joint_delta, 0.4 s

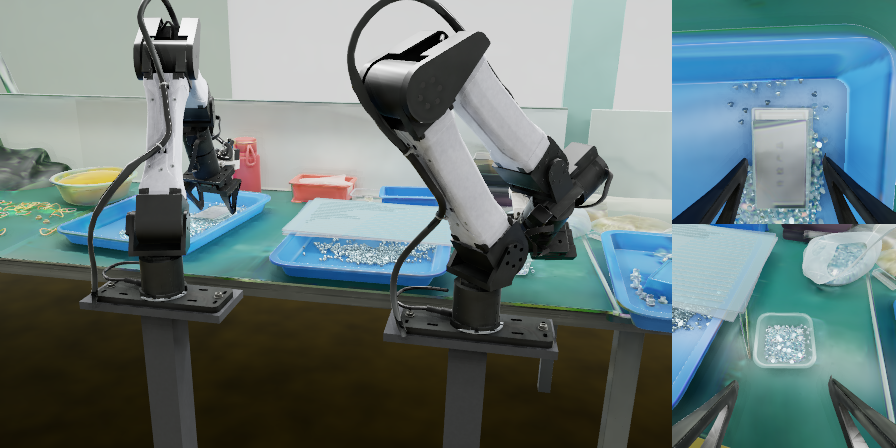R joints -44 54 13 -18 -38 -46, 213 -291 53, 73 16 -67, 23 -97 1, 91. L joints 16 121 84 -35 9 25, 452 338 27, 34 -5 -94, -17 -99 -1, 75. Camera -807 -226 418, 93 22 -30, 23 -97 0

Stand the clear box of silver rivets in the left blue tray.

R500500500500500500501 L508451541413503498501
